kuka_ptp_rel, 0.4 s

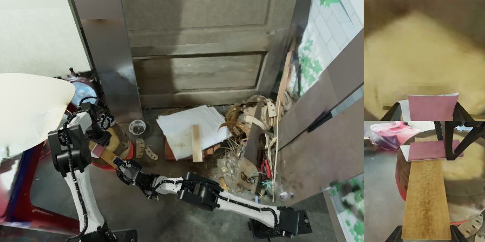R joints 66 179 127 26 15 7, 318 307 245, 59 69 -43, 76 -64 1, 49. L joints 10 151 105 -47 -2 41, 445 396 256, -5 3 -100, -52 -85 0, 55. Camera 14 31 1307, 43 -3 -90, -10 -99 -2

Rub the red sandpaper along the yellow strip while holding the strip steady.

R: PTP_REL {A1 0.00, A2 0.00, A3 0.00, A4 0.01, A5 -0.01, A6 0.06}
R: GRIP(7.1)
L: PTP_REL {A1 -1.60, A2 -2.97, A3 -6.15, A4 2.71, A5 0.73, A6 -1.64}
L: GRIP(14.7)
